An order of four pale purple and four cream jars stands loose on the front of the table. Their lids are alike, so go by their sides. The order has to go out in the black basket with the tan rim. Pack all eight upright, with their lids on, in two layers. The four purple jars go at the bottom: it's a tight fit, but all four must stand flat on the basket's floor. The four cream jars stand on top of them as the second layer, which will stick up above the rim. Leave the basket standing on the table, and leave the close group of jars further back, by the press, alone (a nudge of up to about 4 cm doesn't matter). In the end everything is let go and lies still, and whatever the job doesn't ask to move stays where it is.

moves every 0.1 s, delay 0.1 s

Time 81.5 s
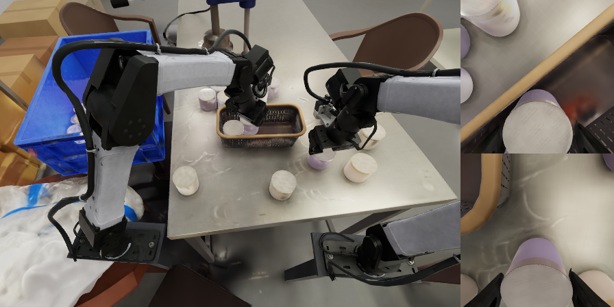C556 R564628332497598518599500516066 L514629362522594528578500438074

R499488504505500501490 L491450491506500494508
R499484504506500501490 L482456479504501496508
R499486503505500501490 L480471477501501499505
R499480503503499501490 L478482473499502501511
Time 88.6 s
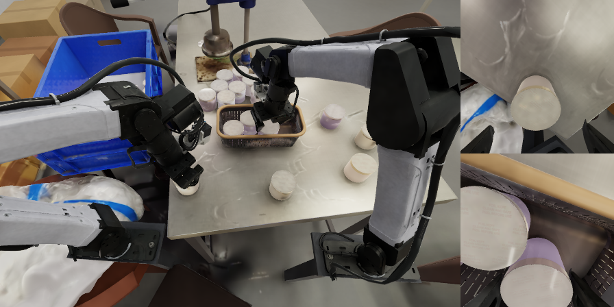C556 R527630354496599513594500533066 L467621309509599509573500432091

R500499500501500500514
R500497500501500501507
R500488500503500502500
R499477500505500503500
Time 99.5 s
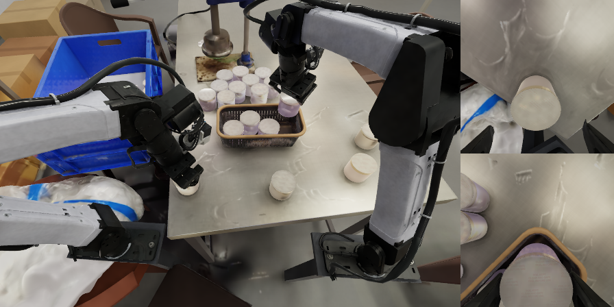C556 R544609365526593526572499430066 L467621309509599509573500432091

hold
hold
R500506499 L499503499
R500510500 L498506499
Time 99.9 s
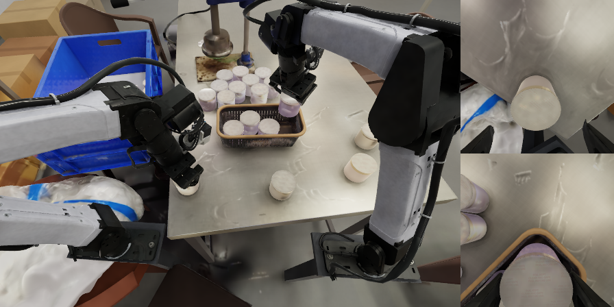C556 R545609365527593526571499430066 L467621309509599509573500432091

R499513500 L497509498499500500500
R499513501 L496510498
R499515500 L496510498
R500516500 L497510497498501501500
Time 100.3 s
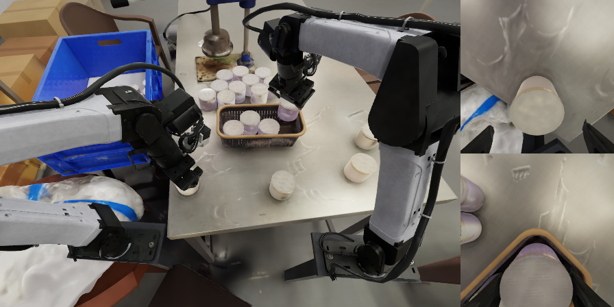C556 R545614365527593526571498430066 L467623309508599509573500432091

R500519500 L498509498
R499521499 L499509499
R499515499 L499508498
R499514499 L499509497
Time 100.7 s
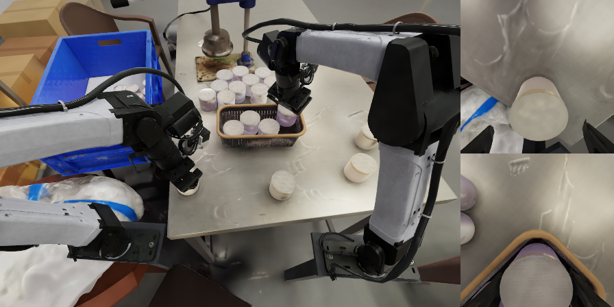C556 R545622364528593526572498430066 L466626309508599509573500432091

R498513500 L500510498
R498512500 L499510497
R499512499 L499510497
R499509500 L499510497
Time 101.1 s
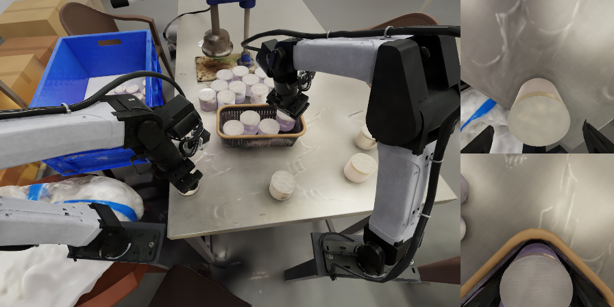C556 R544625364527593526572498430066 L466627309509599509573500432091

R499508501 L500510497
R499506501 L499509497
R499506501 L500509498499501500493
R499506500 L502510500499501500493
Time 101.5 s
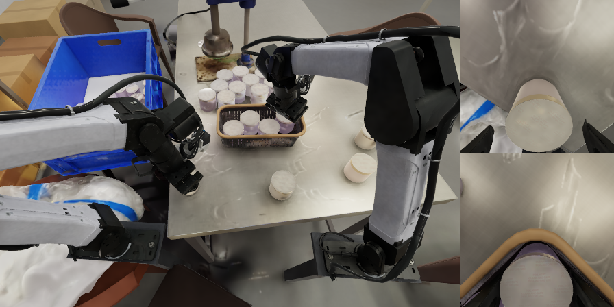C556 R544628364527593526572498430066 L466629309509599510573500432090

R499506500 L502510500
R499504500 L501508499
R499502501 L500506497
L499505497
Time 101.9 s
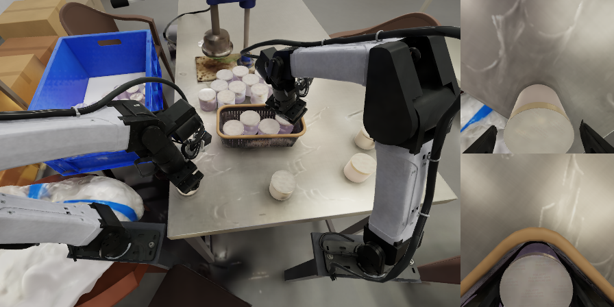C556 R544630364527593526572498430066 L467630310510599510573500432085

L500505497
L500505497
L500505497
L500504498
L500502498
